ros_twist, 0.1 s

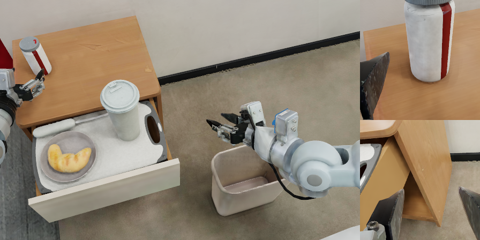R 509 -176 395, 83 32 -46, 23 -94 -23, 49. L 789 253 450, 90 -35 -26, -37 -93 0, 78. Camera 92 77 1134, 51 -18 -84, -34 -94 0

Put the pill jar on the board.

right_twist: {linear: {x: 0.000, y: 0.000, z: 0.000}, angular: {x: 0.00, y: 0.00, z: 0.00}}
right_gripper: {position: 0.049}
left_twist: {linear: {x: 0.088, y: -0.042, z: -0.023}, angular: {x: 0.00, y: 0.00, z: 0.00}}
left_gripper: {position: 0.078}
